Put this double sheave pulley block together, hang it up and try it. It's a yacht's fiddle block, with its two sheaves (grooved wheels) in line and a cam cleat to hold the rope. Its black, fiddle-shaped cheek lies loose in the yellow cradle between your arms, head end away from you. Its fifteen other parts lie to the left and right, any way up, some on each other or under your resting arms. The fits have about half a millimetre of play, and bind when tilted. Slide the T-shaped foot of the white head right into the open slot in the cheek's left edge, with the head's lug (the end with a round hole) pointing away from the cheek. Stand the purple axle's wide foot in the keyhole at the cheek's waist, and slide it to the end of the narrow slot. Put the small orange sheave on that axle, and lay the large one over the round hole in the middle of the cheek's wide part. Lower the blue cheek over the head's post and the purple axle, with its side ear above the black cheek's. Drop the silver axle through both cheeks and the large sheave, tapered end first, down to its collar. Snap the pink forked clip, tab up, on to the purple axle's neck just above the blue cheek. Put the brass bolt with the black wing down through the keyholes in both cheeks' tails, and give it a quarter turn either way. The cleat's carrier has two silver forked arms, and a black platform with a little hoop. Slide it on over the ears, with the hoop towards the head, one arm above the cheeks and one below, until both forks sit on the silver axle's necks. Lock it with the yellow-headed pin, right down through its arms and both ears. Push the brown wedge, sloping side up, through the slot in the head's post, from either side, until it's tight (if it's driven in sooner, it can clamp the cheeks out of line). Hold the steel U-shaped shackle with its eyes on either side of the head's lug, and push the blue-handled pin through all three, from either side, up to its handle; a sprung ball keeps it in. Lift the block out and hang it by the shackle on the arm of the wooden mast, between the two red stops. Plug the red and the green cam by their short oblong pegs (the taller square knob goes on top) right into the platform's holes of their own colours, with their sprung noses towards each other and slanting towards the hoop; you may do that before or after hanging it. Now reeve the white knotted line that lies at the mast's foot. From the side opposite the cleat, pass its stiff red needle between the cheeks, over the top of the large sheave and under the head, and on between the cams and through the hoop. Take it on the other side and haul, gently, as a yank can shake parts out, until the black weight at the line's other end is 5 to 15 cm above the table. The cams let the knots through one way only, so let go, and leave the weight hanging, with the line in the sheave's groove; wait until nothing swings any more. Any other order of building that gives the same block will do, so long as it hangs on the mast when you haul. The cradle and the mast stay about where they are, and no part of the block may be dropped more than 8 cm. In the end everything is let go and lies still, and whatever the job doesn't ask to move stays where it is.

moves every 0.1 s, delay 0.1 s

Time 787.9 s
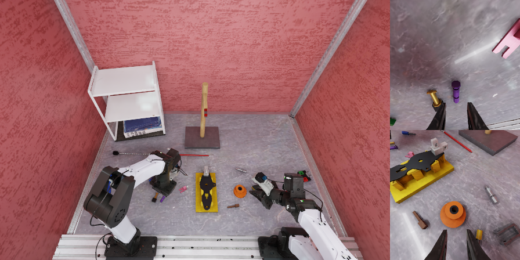C550 R566710333440563550564500577025 L467724332493599488586500449027

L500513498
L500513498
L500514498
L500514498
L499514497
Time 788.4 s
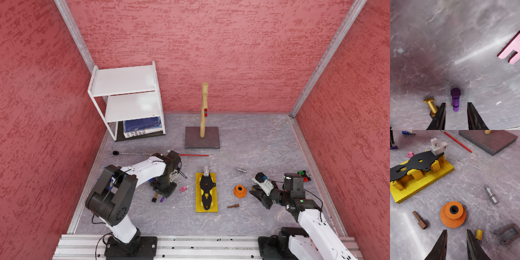C550 R566710333440563550564500577025 L467727332493599488586500449027

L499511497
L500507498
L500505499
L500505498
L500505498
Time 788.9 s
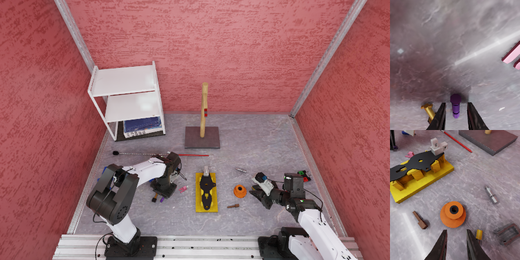C550 R566710333440563550564500577025 L467729332493599489586500449027

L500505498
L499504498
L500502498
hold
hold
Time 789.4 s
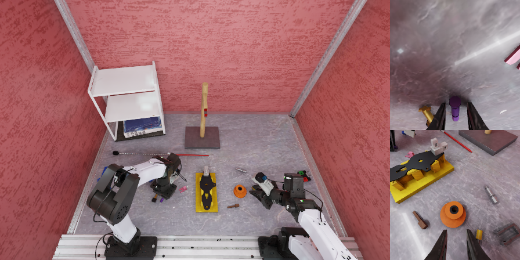C550 R566710333440563550564500577025 L467730332493599489586500449027

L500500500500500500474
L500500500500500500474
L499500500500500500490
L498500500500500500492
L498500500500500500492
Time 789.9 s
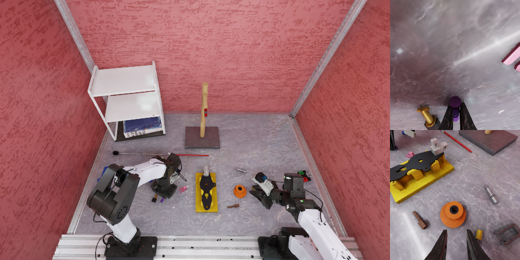C550 R566710333440563550564500577025 L467730332494599489586500449009

L499500500500500500492
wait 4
L499486500
L498471501500499500492
L502463504497494497492
L507458511495488494492
L510468514491483491492
L511480510487480489492
L513491506483479488492
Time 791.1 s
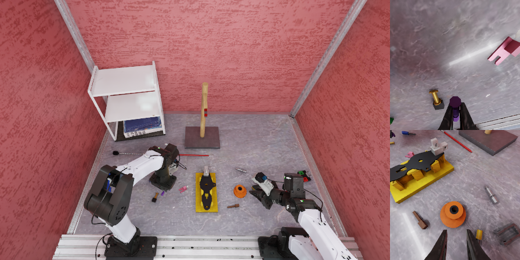C550 R566710333440563550564500577025 L469719337501599485592493461009

L515494505482478487492
R485499501500494496500 L517491507484479487492
R470499501500489492500 L518489509485480487492
R466498503501488490500 L516489507487483489492
R468500508503493489500 L515490506488485490492
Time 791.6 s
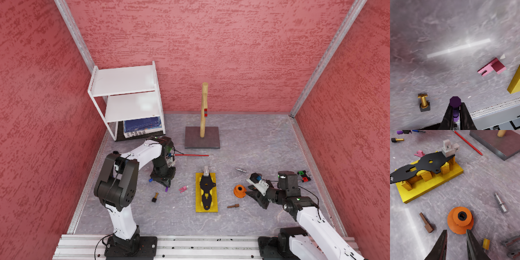C550 R557710331437566540552497586025 L472719342519594470596476487009

R469500511506497488500 L514490505488485490492
R464500512507497488500 L514490506488485490492
R476497514507501491500 L511491505490488491492
R476496518509504493500 L511491505490488491492
R472496516511505494500 L512490506490488491492
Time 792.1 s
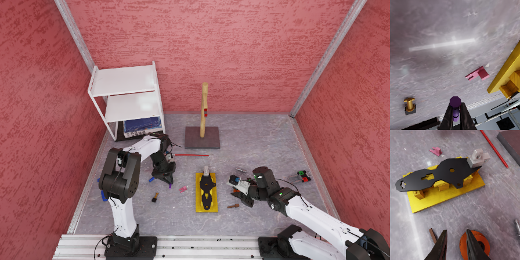C550 R544710333442573537542488590025 L475718344531588464595468504009

R462496515512504494500 L513490509489486491492
R471495515511505496500 L512490507490489492492
R471492519512509498500 L512490507490488491492
R468491519514510500500 L512490507489488491492
R459492517515510500500 L513489509488486490492
